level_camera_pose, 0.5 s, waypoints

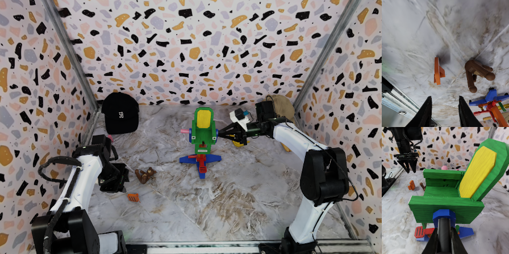R 145 651 528, -96 26 2, 2 0 100, 13. L -232 749 345, 24 97 7, 12 -10 99, 33. Camera 867, 2 76 65, 100 -3 0
R536663382404526502502500600013 L442687336524597507512490599033

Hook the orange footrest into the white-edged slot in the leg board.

R536663382404526502502500600000 L442690334526597498510500600032
